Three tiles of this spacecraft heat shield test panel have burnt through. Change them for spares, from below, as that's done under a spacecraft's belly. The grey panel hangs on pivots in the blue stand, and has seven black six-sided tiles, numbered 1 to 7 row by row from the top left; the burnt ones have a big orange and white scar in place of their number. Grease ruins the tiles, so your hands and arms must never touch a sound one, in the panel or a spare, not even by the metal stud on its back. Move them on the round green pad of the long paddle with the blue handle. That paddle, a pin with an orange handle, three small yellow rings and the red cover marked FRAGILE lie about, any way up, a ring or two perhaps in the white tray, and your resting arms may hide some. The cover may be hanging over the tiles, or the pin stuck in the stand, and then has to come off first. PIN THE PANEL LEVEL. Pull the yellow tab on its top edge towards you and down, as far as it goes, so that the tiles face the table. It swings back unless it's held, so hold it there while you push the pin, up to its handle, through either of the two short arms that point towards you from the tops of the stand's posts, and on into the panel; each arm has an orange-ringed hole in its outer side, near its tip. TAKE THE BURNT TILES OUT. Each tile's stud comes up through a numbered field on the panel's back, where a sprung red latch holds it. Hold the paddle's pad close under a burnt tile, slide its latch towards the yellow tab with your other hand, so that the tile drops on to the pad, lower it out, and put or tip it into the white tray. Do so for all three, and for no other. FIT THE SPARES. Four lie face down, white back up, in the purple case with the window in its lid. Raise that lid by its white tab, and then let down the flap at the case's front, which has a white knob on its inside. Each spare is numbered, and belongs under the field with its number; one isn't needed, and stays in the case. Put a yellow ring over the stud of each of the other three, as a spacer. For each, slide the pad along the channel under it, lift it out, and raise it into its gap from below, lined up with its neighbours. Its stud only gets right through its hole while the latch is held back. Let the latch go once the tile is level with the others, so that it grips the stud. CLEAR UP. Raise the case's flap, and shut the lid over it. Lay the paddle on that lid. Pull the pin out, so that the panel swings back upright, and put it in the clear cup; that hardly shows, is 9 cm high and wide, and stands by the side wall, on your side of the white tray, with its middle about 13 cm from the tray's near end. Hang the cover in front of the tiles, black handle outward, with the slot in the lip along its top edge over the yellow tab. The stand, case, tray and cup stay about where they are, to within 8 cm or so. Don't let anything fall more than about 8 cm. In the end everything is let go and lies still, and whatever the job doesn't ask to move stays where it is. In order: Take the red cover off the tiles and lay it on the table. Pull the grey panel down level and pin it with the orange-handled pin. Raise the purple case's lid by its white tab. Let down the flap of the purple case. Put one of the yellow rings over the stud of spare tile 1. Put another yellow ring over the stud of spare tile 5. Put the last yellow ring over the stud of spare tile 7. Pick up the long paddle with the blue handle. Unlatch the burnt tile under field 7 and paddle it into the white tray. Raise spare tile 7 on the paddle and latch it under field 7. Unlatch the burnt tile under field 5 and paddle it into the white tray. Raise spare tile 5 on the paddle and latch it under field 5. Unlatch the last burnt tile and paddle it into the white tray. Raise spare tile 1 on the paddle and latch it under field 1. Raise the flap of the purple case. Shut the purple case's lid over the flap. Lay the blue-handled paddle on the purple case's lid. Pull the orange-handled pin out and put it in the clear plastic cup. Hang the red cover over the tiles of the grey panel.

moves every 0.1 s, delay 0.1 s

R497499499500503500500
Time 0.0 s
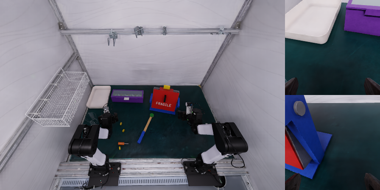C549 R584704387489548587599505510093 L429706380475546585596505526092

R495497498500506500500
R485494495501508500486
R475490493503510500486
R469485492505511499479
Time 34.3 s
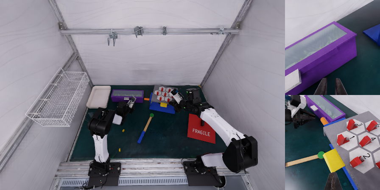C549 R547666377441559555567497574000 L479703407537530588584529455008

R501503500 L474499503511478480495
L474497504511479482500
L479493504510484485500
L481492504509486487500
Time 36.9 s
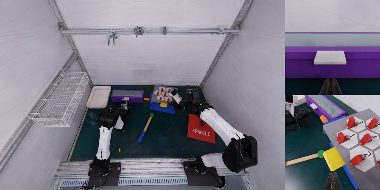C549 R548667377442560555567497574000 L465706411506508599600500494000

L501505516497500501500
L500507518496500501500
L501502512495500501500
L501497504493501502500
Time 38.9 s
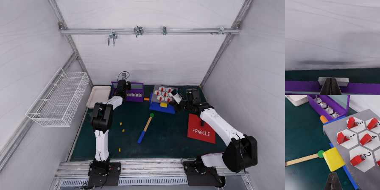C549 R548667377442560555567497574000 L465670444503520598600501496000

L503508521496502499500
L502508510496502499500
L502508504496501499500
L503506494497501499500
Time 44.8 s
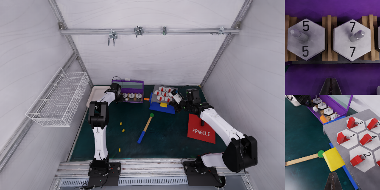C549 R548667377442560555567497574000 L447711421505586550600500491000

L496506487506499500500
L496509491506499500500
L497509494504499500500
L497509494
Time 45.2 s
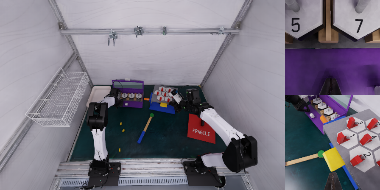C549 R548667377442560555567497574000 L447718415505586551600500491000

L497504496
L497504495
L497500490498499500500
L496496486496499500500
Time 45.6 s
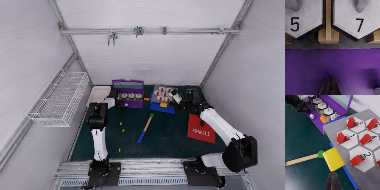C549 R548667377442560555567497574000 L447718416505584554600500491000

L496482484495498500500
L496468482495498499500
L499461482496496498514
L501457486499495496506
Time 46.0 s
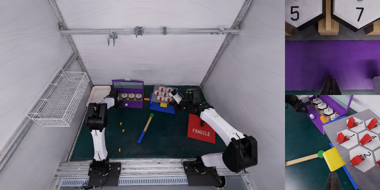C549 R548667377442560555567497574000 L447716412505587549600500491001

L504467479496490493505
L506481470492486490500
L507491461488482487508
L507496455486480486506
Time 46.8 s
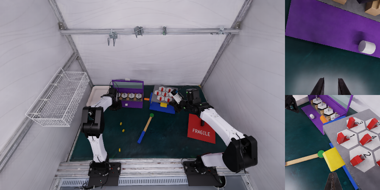C549 R548667377442560555567497574000 L448708396509593535597483519019

L511499450483478487510
L512498450483478487506
L511498451483478488509
L510499450482478488506
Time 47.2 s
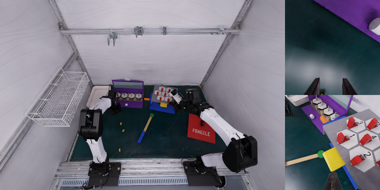C549 R548667377442560555567497574000 L451708384515596523588477541031

L511499450482478488509
L511498450482478488506
L511497450481478489506
L512496450481478489500
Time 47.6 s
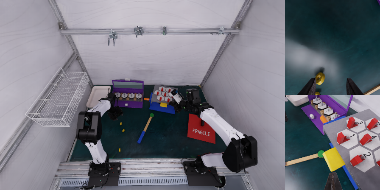C549 R548667377442560555567497574000 L454708373522597512576475560042

L512497452481479489500
L510497454482480490500
L508497462485483492500
L507499467486486494500
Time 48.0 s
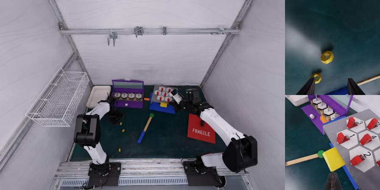C549 R548667377442560555567497574000 L457707363530595503562478575044

L506500471487489495500
L506502472488491496500
L505502473489492497500
L503501477491494498500
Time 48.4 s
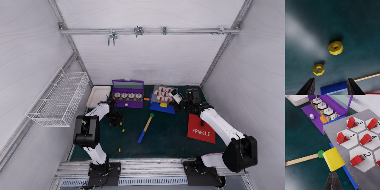C549 R548667377442560555567497574000 L458708358534594498555482582044

L503502481492496499500
L502503483493498500500
L502506483493499500500
L502509483492500501500
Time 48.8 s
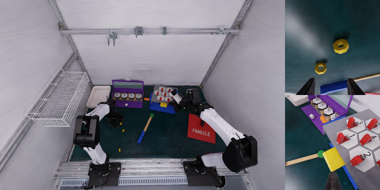C549 R548667377442560555567497574000 L459708357535593496553483583044

L501509483492500501500
L501508484492499501500
L501507484493499501500
L501506484493499501500
L501506484494499501500
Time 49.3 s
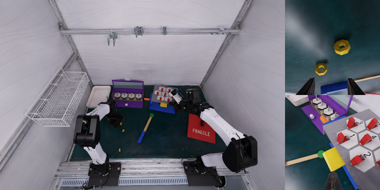C549 R548667377442560555567497574000 L459709357535593495553484583044

L500506484494499501500
L500505486494499501500
L500502491496499501500
L500500495
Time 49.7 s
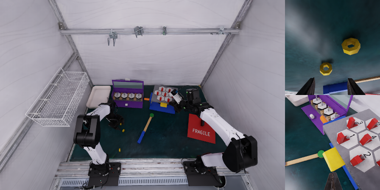C549 R548667377442560555567497574000 L459710354535593492553487584044

L499501497
L499500498
hold
hold
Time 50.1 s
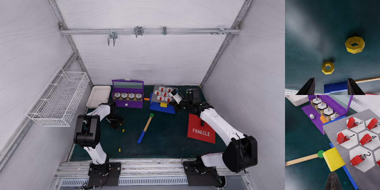C549 R548667377442560555567497574000 L459711353535593490552489585044

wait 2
L502505499498501500500
L504510497496502500500
L508517493493504500500
L510522491490505500500
L509521493491505500500
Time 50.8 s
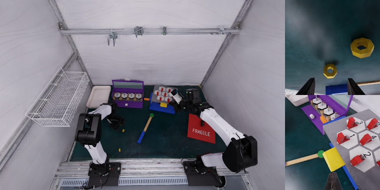C549 R548667377442560555567497574000 L460714351534593485554494584044

L507517496493504500500
L505508501497502500500
L503502504
L502499506502501499495
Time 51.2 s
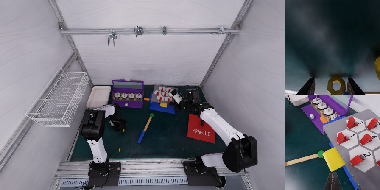C549 R548667377442560555567497574000 L462720348532591475557502582044

L501498507502501499495
L501498506502501499492
L501498507502501499492
L501499506502501499492
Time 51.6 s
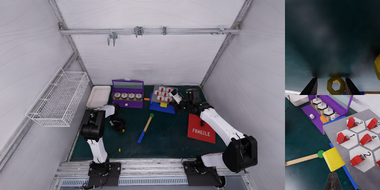C549 R548667377442560555567497574000 L462719348532591476557502582035

L501499505501500500492
L501500502500500500492
L501501501500500500492
L501500500500500500492
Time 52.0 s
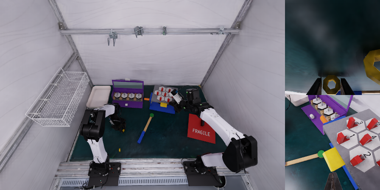C549 R548667377442560555567497574000 L463719350533592477557501582023

L500500499500500500492
L500500499500500500495
L500500500500500500495
L500494500503501500506
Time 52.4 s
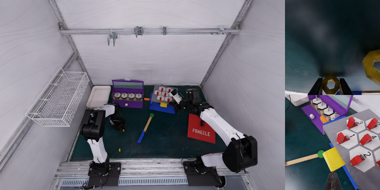C549 R548667377442560555567497574000 L463719350533592477557501582022

L500488501506501499500
L499479504512502500500
L498471507517503500500
L498474516521506502500
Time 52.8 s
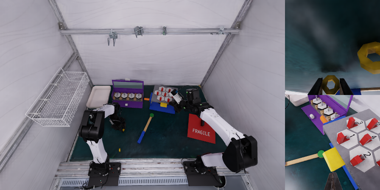C549 R548667377442560555567497574000 L463716350533593481558496582022

L498482524522509504500
L498492531522511506500
L498495536524513507500
L498492542526513508500
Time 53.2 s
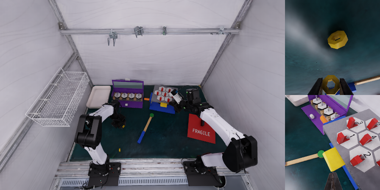C549 R548667377442560555567497574000 L463711355531595494563484576022

L499489545528514508500
L499486548529514509500
L499483550530513509500
L500481552530513509500
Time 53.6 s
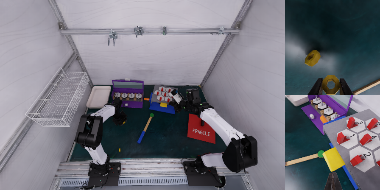C549 R548667377442560555567497574000 L464712365523597511575475561022

L501479553531513509500
L501477553531513509500
L501476554531513509500
L502475553531513510500
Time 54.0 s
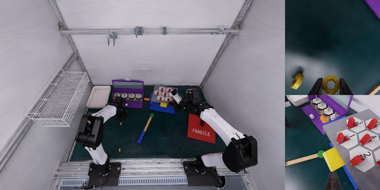C549 R548667377442560555567497574000 L465710375519594529584469545022

L502476553531513510500
L503476552530513510500
L503478551530513511500
L504479549529512511500
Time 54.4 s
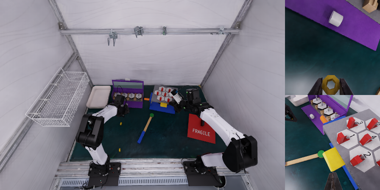C549 R548667377442560555567497574000 L466705387517586548591468525022

L505478548529512512500
L505477547530512512500
L505475547530512512500
L506474545530512511500
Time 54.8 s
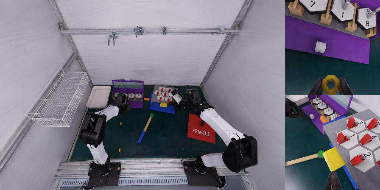C549 R548667377442560555567497574000 L468702398516575564596473507022

L507473544530512511500
L509471543531512511500
L510469542531511511500
L508468540531510511500
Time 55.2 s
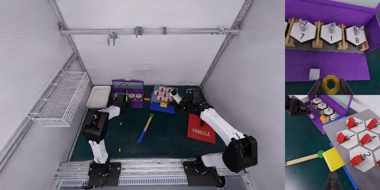C549 R548667377442560555567497574000 L470700409519562576598483490022

L507466539530509511500
L504467531526507508500
L503470529521504505500
L502472529518502502500
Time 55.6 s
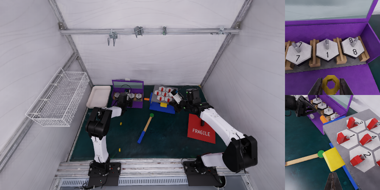C549 R548667377442560555567497574000 L472699416521551584598496479022

L501476528516501501500
L501479524514501501500
L500482520511500500500
L500481519510500499500
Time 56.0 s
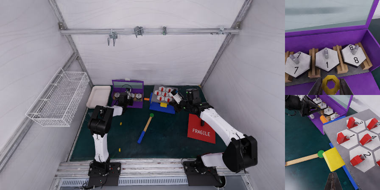C549 R548667377442560555567497574000 L473699420521546586597499476022

L499482518509499499500
L499484517508499498500
L498486516508499498500
L498485513508499499500
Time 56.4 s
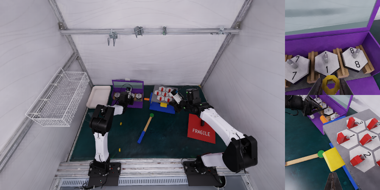C549 R548667377442560555567497574000 L474700423521546586597500476022

L497484511508499499500
L497481511508499498500
L498481511508499498500
L497481511508499498500
L497481510508499498500
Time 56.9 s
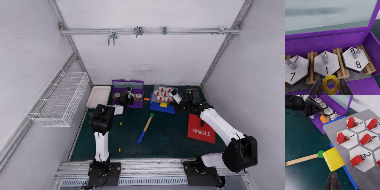C549 R548667377442560555567497574000 L474700423521546586597500476022

L497483509508499499500
L497486507506499499500
L499490505504500499500
L500495503
